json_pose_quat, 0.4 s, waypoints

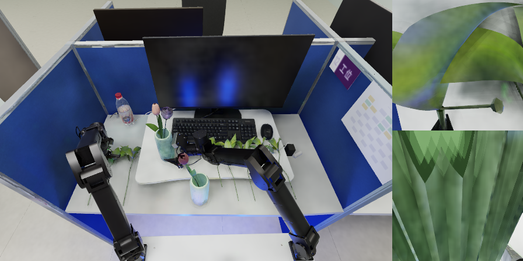R 397 207 97, 10 97 -23, 99 -11 -2, 87. L 388 551 33, -2 38 -92, 0 -92 -38, 3. Camera -114 72 854, 64 0 -77, -2 -100 -2
{"right": {"position": [0.397, 0.207, 0.097], "rotation": [0.421, -0.588, -0.519, -0.456], "gripper": 0.087}, "left": {"position": [0.388, 0.551, 0.033], "rotation": [0.195, -0.981, -0.002, 0.007], "gripper": 0.003}}

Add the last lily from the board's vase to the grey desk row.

{"right": {"position": [0.397, 0.207, 0.098], "rotation": [0.422, -0.587, -0.519, -0.456], "gripper": 0.088}, "left": {"position": [0.385, 0.551, 0.019], "rotation": [0.200, -0.980, -0.002, 0.017], "gripper": 0.000}}
